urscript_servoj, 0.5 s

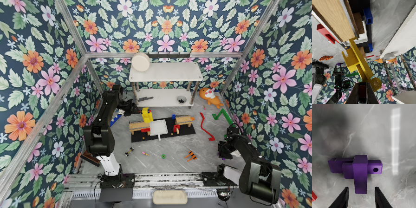R joints -20 65 29 -51 -3 82, 145 -355 32, 4 2 -100, -98 20 -3, 39. L joints 0 102 94 -71 42 -90, 367 190 220, 13 -66 -74, 98 -2 19, 13. Camera -125 84 908, 63 -1 -78, -2 -100 0
servoj([-0.3451, 1.1385, 0.5062, -0.8942, -0.0474, 1.4230]) # right
rq_move(150) # right
servoj([-0.0052, 1.7743, 1.6426, -1.2342, 0.7331, -1.5657]) # left
rq_move(219) # left

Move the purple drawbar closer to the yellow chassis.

servoj([-0.3353, 1.1704, 0.4710, -0.8215, -0.0440, 1.4176]) # right
rq_move(151) # right
rq_move(255) # left
